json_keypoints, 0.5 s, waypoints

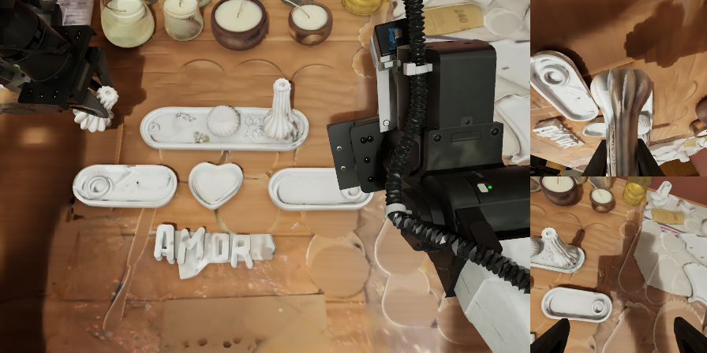R 334 -198 179, 72 -4 -70, 14 -97 20, 93. L 413 148 114, 9 -32 -94, 97 -20 16, 25. Camera 43 -66 625, 46 1 -89, 1 -100 0
{"right": {"points": [247.8, -193.3, 262.3, 325.6, -142.9, 167.3, 341.7, -252.6, 189.7]}, "left": {"points": [402.1, 186.2, 227.2, 435.1, 143.0, 117.9, 391.2, 152.2, 110.4]}}

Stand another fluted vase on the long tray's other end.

{"right": {"points": [247.8, -193.3, 262.4, 325.6, -142.7, 167.5, 341.8, -252.8, 190.0]}, "left": {"points": [440.4, 178.7, 201.4, 453.9, 90.9, 119.5, 425.8, 91.9, 118.6]}}
